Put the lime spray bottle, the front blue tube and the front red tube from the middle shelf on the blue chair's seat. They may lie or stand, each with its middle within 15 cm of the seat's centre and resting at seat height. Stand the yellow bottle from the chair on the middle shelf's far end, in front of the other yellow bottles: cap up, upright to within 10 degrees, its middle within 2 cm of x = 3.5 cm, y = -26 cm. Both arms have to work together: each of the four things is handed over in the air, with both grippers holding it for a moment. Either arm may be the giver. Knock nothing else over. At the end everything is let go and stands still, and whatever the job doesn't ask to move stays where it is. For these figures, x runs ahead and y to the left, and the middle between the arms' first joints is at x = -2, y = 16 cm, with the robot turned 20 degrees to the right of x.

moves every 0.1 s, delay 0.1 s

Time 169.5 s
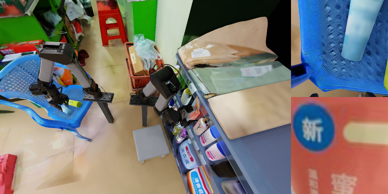C555 R574685338596516521520510402067 L355706369501599485543513589051

R500500500500500500488 L499499502
R500500500500500500488
R500500499500500500488
R499500499500500501488
R499500499500500501488 L499499502
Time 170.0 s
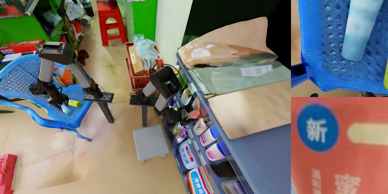C555 R574685338596516522520510403049 L355706369501599485543513589051

R499500499500500501488
R499500499501500501494
R499500499501500501494
R497496499500500500494 L499491501501500500523
R495492498499500500504 L499482500501500500523
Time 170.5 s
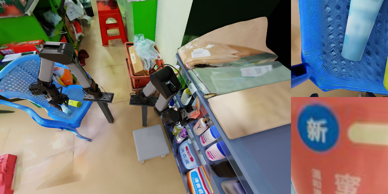C555 R574685338596516522520510403048 L355705369501599485543513589062

R489489497 L504475508503503499512
R485487497498501499500 L511473517506506497500
R478488497497502498500 L522478528509510494500
R473492502497503499500 L527482536511514492500
R478494504497502499500 L524489530509512493500
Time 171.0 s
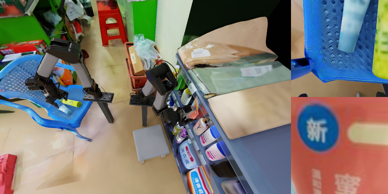C555 R569682336597516519517511402048 L357695374499600491547508588074

R481492509497500499500 L525491531510513492500
R483491514498498499500 L528492533511513492500
R483492515 L527493534511514492500
R486492519499496500500 L530493536513515492500
R488494522500494501500 L534494537513515491500
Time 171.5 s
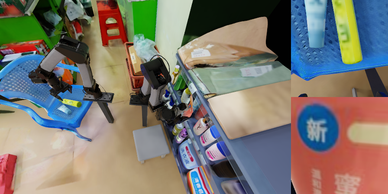C555 R564680340597515519517510402048 L364689385502600503560496580073

R489495523501494501500 L534496535513515491500
R488496526503493501500 L537497536513515491500
R486498530505491502500 L541499537514516490500
R486497529504492501500 L540500533513514489500
R485496532505491501500 L541500533513515489500
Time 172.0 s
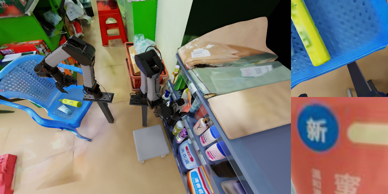C555 R561676347595515526525510404048 L373684398509598516573483567073

R484499535507490501500 L542500534514515489500
R485499533507490501500 L541501530512514490500
R484499537508489500500 L542499530513515490500
R484498541508488499500 L543499531514515489500
R485497537507489499500 L539500527512514490500
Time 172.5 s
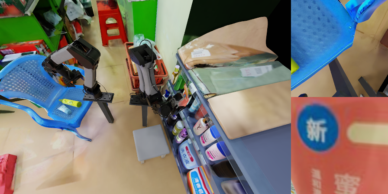C555 R558674356592514536534514407048 L383682408518594528582470549074

R484496543508487498500 L540500526513514489500
R483494549509484498500 L541499527514514489500
R485493545509485498500 L538499523512513490500
R484493548509483498500 L537499523512513490500
R483493549509482499500 L537498522513513490500
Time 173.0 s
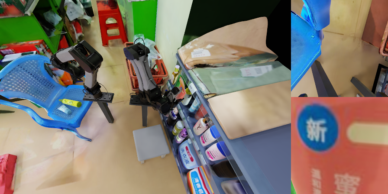C555 R554672372584511553551518416048 L395680418531588537587458527074

R483491548508482498500 L536499521512512490500
R481490548507481498500 L536497523513513490500
R480490548507479499500 L536496526515514490500
R482492540507482500500 L530498522513511491500
R480492539507482501500 L530497524514512491500
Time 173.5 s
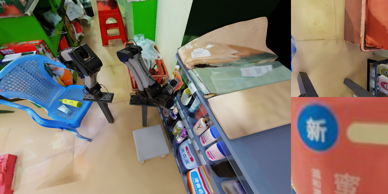C555 R550671388568509573570521432048 L407678425545579541586449505074

R479490539505480500500 L531495526516513491500
R482489532504484499500 L525497522513511493500
R481489531504483499500 L526496523514511492500
R479488533504481499500 L529494525516513491500
R474489539505476502500 L535492528518516490500
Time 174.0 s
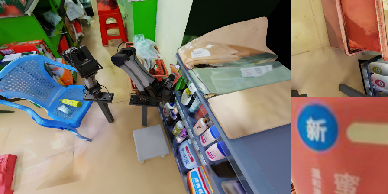C555 R544669402547509588585521452048 L416675433558569543581445481074

R472490538505475504500 L536491529519517489500
R473491535503476504500 L536490529519517489500
R473491533502476503500 L536491529519518489500
R474490531501477503500 L536490528519518489500
R476490529500478502500 L535489527519518489500
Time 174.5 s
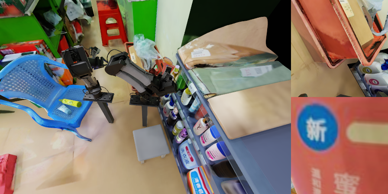C555 R532667418511508599595527487048 L429671442574555540567444452074

R476490528499478502500 L535488525519519489500
R476490528498479502500 L536487523520519489500
R476489528498479503500 L536486522520520489500
R477487528498480502500 L536483522521520489500
R477486528498480502500 L536484521521520489500
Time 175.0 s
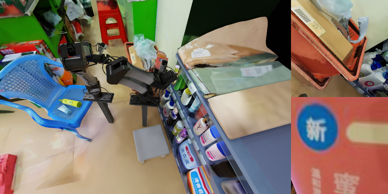C555 R520666430478510597593533518048 L441669448586541530549448430074

R476485529499481501500 L535481521522520490500
R487487520500488499500 L525482518518515492500
R486486520500489499500 L523482516518514492500
R483485522501488499500 L523484514517515492500
R483485521501489498500 L521489510514513493500
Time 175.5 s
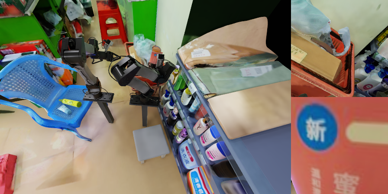C555 R509664439453511588583540539048 L451665453593530519531458415074

R481485521502488499500 L520490509513513493500
R480483523502488499500 L520491507513513494500
R481484522502489499500 L518492507511512494500
R479483523503489499500 L518495504510513495500
R478483524503489500500 L517498501509513496500
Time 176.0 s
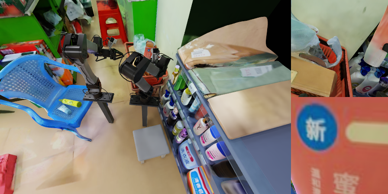C555 R498662447435510575570545555048 L457663456597524510518464409074

R482485521503491500500 L514500500507511497500
R483484521504492500500 L511503497504510497500
R483484520504492500500 L509505495502509497500
R486485518504494499500 L508505495501508497500
R488486517504495499500 L507505495501507497500
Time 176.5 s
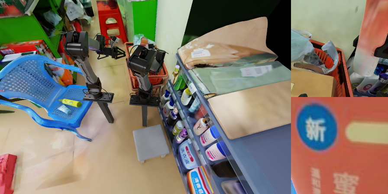C555 R487661453422508561557550566048 L460662457597523503510469405074

R490487515504497499500 L506504495501506497500
R490489515503497500500 L506504496500506497500
R495490512503499499500 L505504497500505497500
R497490511504500499500 L505504497500504497500
R497490511504500499500 L504504497500504497500
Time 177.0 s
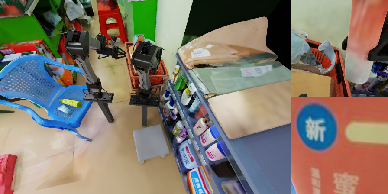C555 R482660457417507555550552569048 L461662456597523500508469405074

R496491511504499499500 L504504497500504497500
R496491511504499499500 L504504498500504497500
R496490510504500499500 L504504498500504497500
R496491509503500499500 L504504498500504497500
R498491509503501499500 L504504498500504497500
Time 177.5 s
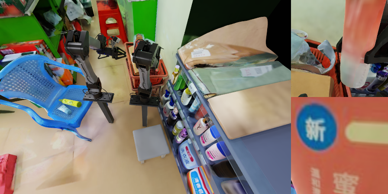C555 R479660458414506551546554571048 L461663456597523500507469405074

R501492509504502498500 L504504498500503497500
R503492508504503498500 L504504499500503497500
R504492507504503498500 L504504498500503497500
R504492507504503498500 L504504498501503497500
R504492507505503498500 L503504499501503497500
R504492507505503498500 L503504498501503497500
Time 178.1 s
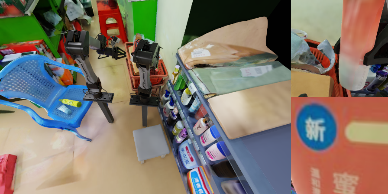C555 R478660459414506551546554571048 L461663456597523500507469405074

R504492506504503498500 L503504498501503497500
R503493506504502498500 L504504499500503497500
R503493506504502498500 L503504499500503497500
R503493506504503498500 L503504499500503497500
R503493506504502498500 L503504499500503497500
R503492506504502498500 L504504499500503497500
R504493506504503498500 L504504499500503497500
R504493506504503498500 L503503499501503497500
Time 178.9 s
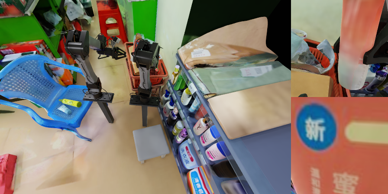C555 R478659459414506551546554571048 L461663456597523499507468406074

R503493506504502498500 L503501499502503497500
R503493506504502498500 L503502499502503497500
R503493506504503498500 L502502500502502498500
R503493505504503498500 L502502500502502498500
R503493505504503498500 L502502500502502498500
R504493505504502498500 L502502500502502498500
R504493505504502498500 L502502500502502498500
R503493505504502498500 L502502500502502498500
R503493505504502498500 L502502500502502498500
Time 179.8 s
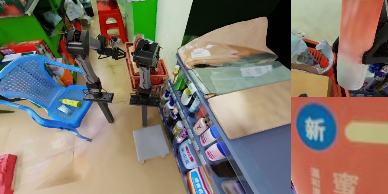C555 R478659459414506551545554571048 L461663456598522498505468405074

R503493505504502498500 L502501499
R503493505504502498500
R503493505504502498500
R503493505504502498500
R503494504503502498500
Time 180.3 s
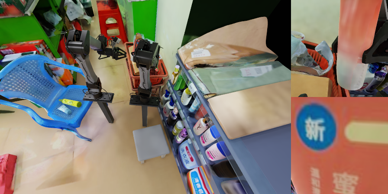C555 R479659460414505551546553571048 L462663456598521497504469405074

R502496503503502498500
R502496502502502498500 L500502499
R502497501502501499500 L500502499
R501497500 L500502499
R501497500 L500502499
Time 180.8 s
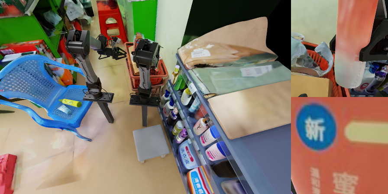C555 R479659460415506552547553571048 L462663456598520497503470405074

R499501498500499500500 L503504495499503500500
R498504496499498501500 L506507492498506500500
R498504496 L511508491498508500500
R498504496 L513505494498508500500
R498503496 L518503496498509500500
R498502495 L521502498498509500500
